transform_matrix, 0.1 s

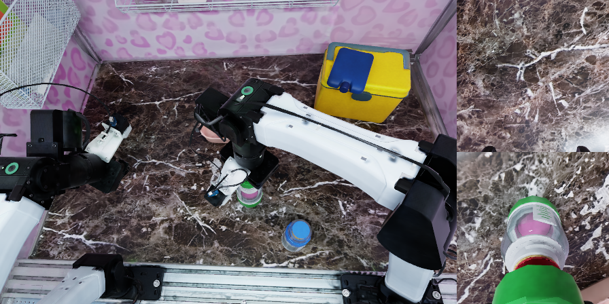R 227 -1 149, 1 0 -100, 64 77 1, 53. L 237 301 174, 48 1 -87, -41 -88 -23, 51. Camera -4 -8 699, 46 9 -88, 4 -100 -8
right matrix: -0.765 0.643 0.010 0.227 0.644 0.765 0.003 -0.001 -0.005 0.009 -1.000 0.149; gripper: 0.053
left matrix: 0.774 -0.407 0.485 0.237 -0.469 -0.883 0.006 0.301 0.426 -0.232 -0.875 0.174; gripper: 0.051

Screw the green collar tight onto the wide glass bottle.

right matrix: -0.765 0.644 0.013 0.228 0.644 0.765 -0.002 -0.002 -0.011 0.007 -1.000 0.146; gripper: 0.011
left matrix: 0.775 -0.408 0.483 0.237 -0.468 -0.883 0.006 0.301 0.424 -0.231 -0.876 0.174; gripper: 0.052
